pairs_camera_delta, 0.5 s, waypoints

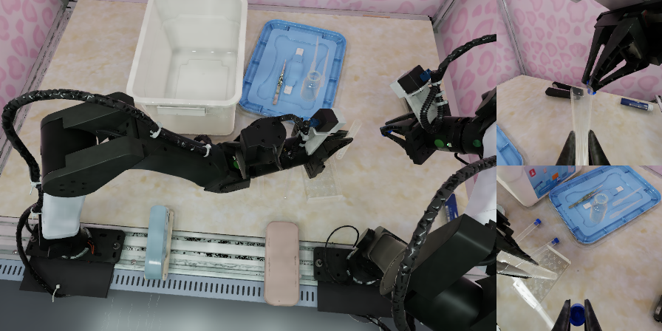R 267 -70 602, -47 -18 86, 75 -59 29, 14. L 187 -53 620, 95 -26 18, 31 87 -39, 13. Camera 704, 0 -41 -91

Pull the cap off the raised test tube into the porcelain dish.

R: position x=-1 y=+0 z=+0 rotation rx=+0.4 ry=-0.2 rz=-0.3 grip=-14 | L: position x=-4 y=+12 z=+15 rotation rx=-0.4 ry=-1.2 rz=+1.1 grip=-13
